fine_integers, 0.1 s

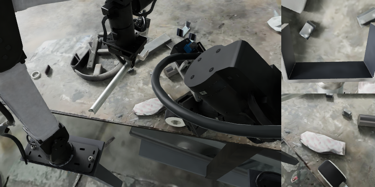R 128 -8 187, 48 49 -73, 73 -69 1, 48. L 273 165 101, -5 2 -100, -29 -96 -1, 20. Camera -81 1 548, 49 20 -85, 21 -97 -11
12758,-823,18713,-24597,-10681,-9887,4842,27292,16541,10104,-30900,4656,866,1985

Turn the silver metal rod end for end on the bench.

12755,-831,18705,-24587,-10673,-9894,4866,27355,17617,11801,-31456,877,220,0
